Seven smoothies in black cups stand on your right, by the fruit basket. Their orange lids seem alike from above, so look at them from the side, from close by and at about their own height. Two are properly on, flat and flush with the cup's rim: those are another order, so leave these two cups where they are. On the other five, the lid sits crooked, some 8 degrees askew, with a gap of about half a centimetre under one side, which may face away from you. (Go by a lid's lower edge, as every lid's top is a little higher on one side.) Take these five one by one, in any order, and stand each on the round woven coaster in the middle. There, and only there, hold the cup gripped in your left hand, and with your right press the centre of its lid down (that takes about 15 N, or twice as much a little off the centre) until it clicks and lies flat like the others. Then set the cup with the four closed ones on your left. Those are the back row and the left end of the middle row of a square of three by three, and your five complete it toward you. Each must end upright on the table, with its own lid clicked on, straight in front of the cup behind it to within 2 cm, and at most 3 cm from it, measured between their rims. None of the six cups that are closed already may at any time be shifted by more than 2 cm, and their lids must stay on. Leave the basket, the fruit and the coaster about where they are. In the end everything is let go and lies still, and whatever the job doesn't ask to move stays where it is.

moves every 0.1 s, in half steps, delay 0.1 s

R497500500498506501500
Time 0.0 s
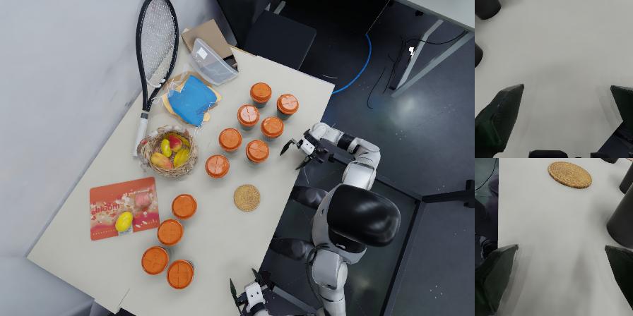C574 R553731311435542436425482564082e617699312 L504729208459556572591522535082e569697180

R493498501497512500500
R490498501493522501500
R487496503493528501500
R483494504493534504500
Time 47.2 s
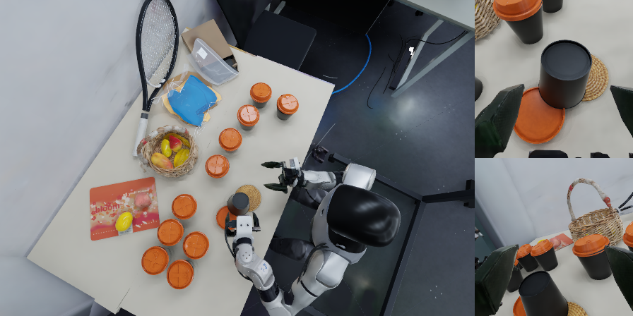C574 R523696291403476506495543590081e613712291 L503712262492560579600509503081e532695192

L500532534
L500528528
L499524530498502501500
L500520531
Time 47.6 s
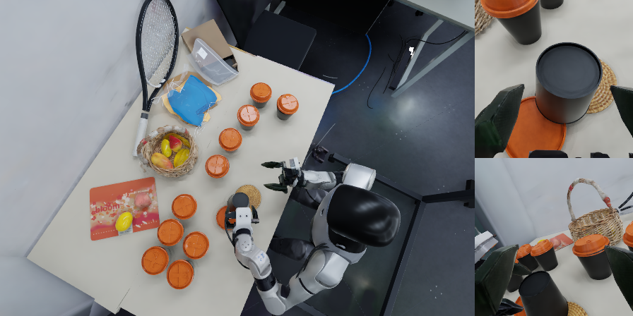C574 R523696291403476506495543590081e613712291 L503717268492561579600508503081e530698197

L501518526
L501514523
L501510523
L501506520
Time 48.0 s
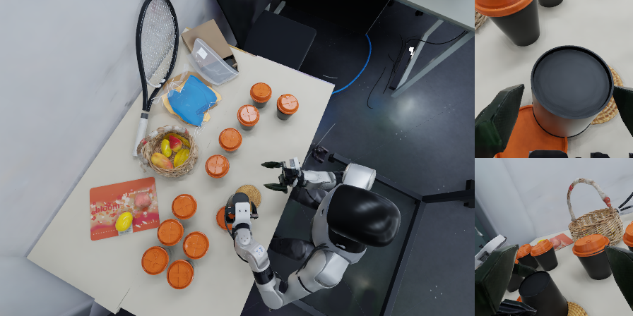C574 R523696291403476506495543590081e613712291 L503721272493562578600508503081e529700200

L501506517
L503506519
L503504516
L502500512
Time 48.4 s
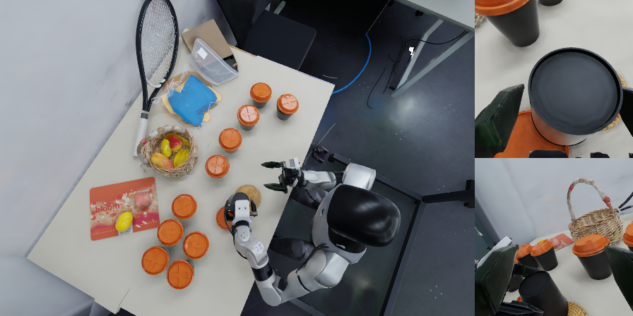C574 R523696291403476506495543590081e613712291 L502722274492562578600508503081e529700201

L502496509
L504496507
L504494507
L504494507503502503494
L504494505501502502494
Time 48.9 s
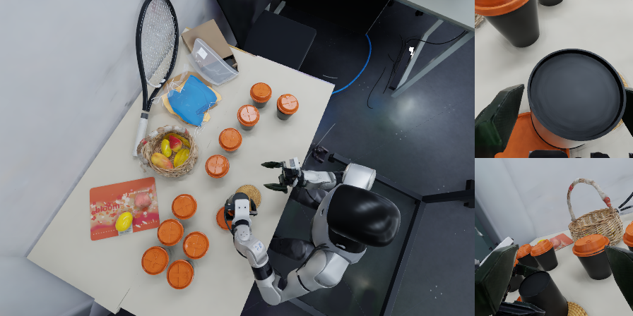C574 R523696291403476506495543590081e613712291 L502723274492562578600508503080e529701202

L504494502501502502487
L502496499500500500487
L502498499500500500487
L500498497500500500487
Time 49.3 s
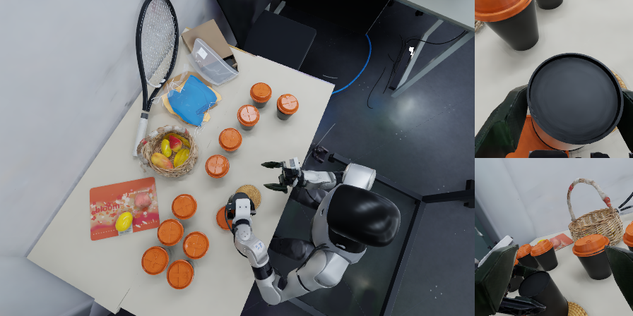C574 R523696291403476506495543590081e613712291 L503722275492562578600509502066e529701202

L500498497500500500487
L500498497500500500487
L500498497500500500494
L499500498500500500494
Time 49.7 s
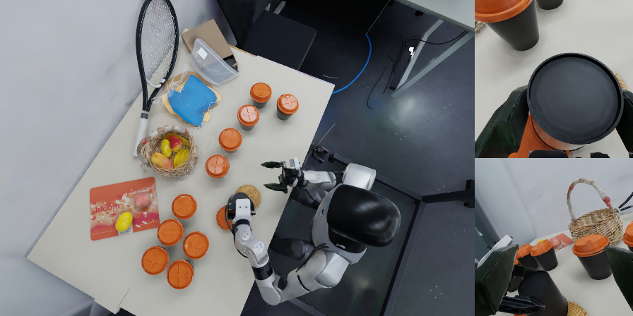C574 R523696291403476506495543590081e613712291 L503722275492562578599510502064e529701202

L500502500500500500494
L500502500500500500504
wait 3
L503486500501502502500
L503470500501506504500
L504460502502512512500
L507458505504518517500
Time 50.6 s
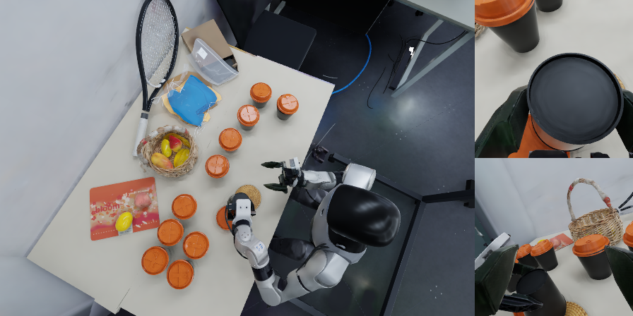C574 R523696291403476506495543590081e613712291 L503719274492561579599512500064e528700201

L508466506506524523500
L508468509509528529500
L506474508508528535500
L506478508508528535500
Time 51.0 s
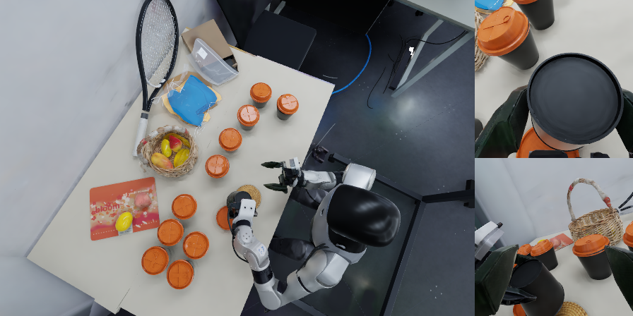C574 R523696291403476506495543590081e613712291 L504713275496557582596525487064e527697200

L505482506508528535500
L505484506508528535500
L502488506507526536500
L502488506507526536500
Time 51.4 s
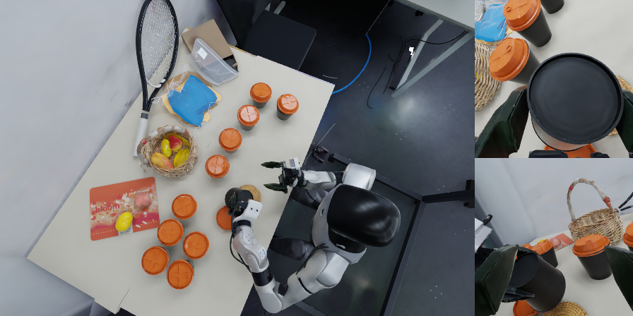C574 R523696291403476506495543590081e613712291 L506710277499553585586544474064e528696198

L502490506508526538500
L502490506510526536500
L502492506510526536500
L502492506510524536500
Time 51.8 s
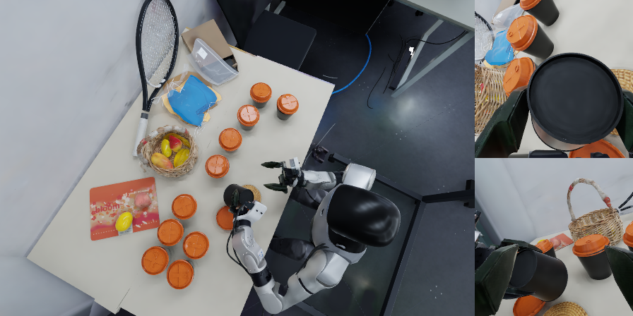C574 R523696291403476506495543590081e613712291 L506708278502548588570562464064e528696198

L504492507510524536500
L505492509510524536500
L505490509510524536500
L503488510512522537500
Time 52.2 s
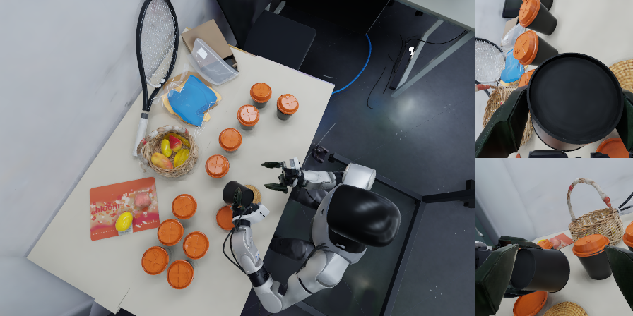C574 R523696291403476506495543590081e613712291 L507707279505545589550577459064e528696198

L503488510514522538500
L503490510514522538500
L503490510514522538500
L503490510512522537500
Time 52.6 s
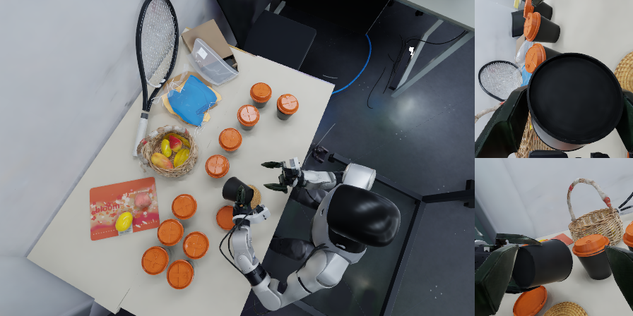C574 R523696291403476506495543590081e613712291 L508706280507540591526588460064e527697200

L502488509512520537500
L501488510514520538500
L501488510515518537500
L501486510516518538500
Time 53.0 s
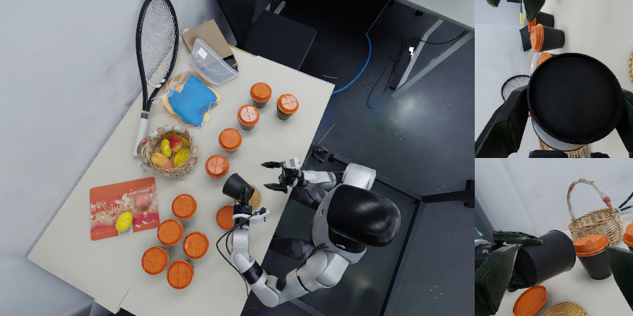C574 R523696291403476506495543590081e613712291 L508705281510535593501593464064e526697202

L501486510516518538500
L501484510516518538500
L499486511516516538500
L499486511516516538500
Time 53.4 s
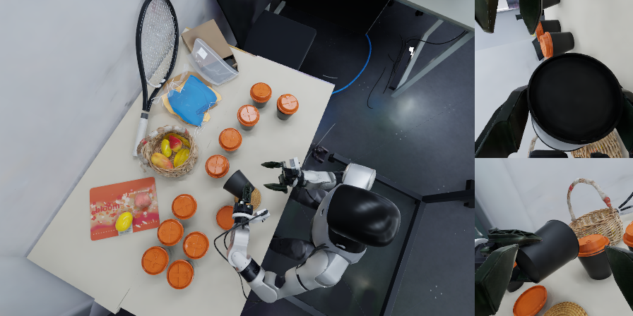C574 R523696291403476506495543590081e613712291 L509703283514530594476593474064e525698205

L499484511516516538500
L498484510516514538500
L499484511516514538500
L499484511518514540500
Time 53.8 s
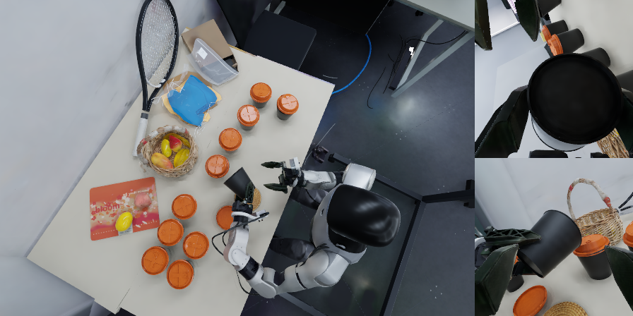C574 R523696291403476506495543590081e613712291 L509702284516525595454587485064e524698207

L500482513518514540500
L500484513521512540500
L499482514521512540500
L496480514522512542500
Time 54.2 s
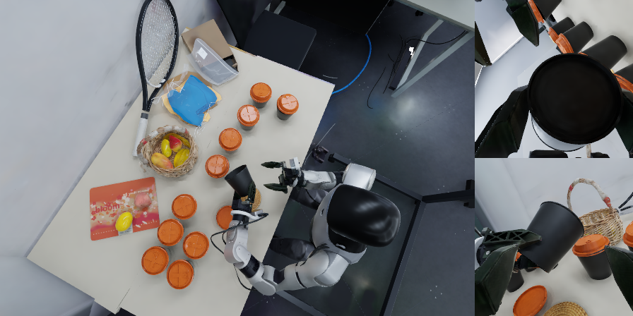C574 R523696291403476506495543590081e613712291 L509701286519520596435576498064e524699209

L497484513519510541500
L500484516519510541500
L500482516522510542500
L500486513521510540500e495486491
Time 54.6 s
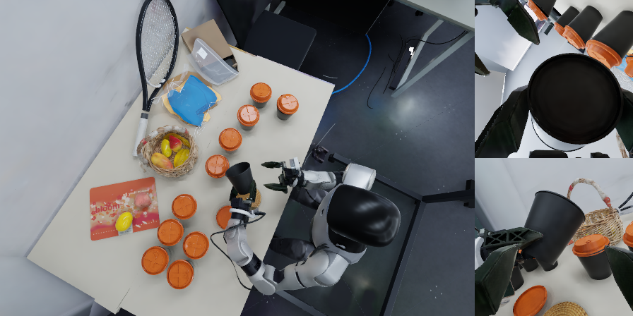C574 R523696291403476506495543590081e613712291 L509699288521514597419558509064e524699209

L500484513522510542500e494484490
L503486513522508542500
L503484516523508540500
L499484514522506542500
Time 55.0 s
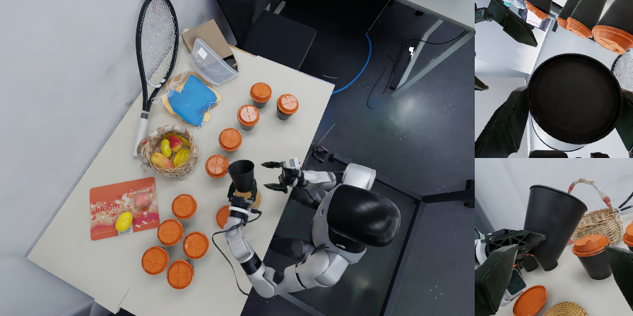C574 R523696291403476506495543590081e613712291 L508698289523508597409537518064e523697207

L500486513522506542500
L499484511523506540500
L499486511523506540500
L499486511523504540500
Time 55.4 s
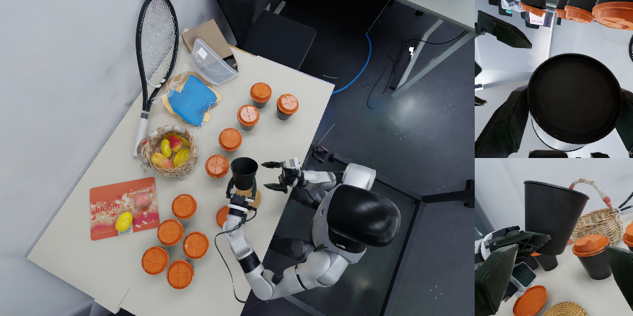C574 R523696291403476506495543590081e613712291 L508696291525503597404512524064e521693207

L498488510522504542500
L498490510522502539500
L496490508521500537500
L495490507521500535500
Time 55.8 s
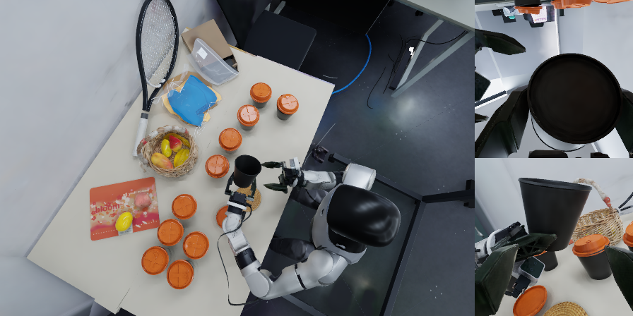C574 R523696291403476506495543590081e613712291 L507695293527498596405486526064e518688209

L498490507517500530500
L497492505515500524500
L500492503509500514500
L500492503506500508500
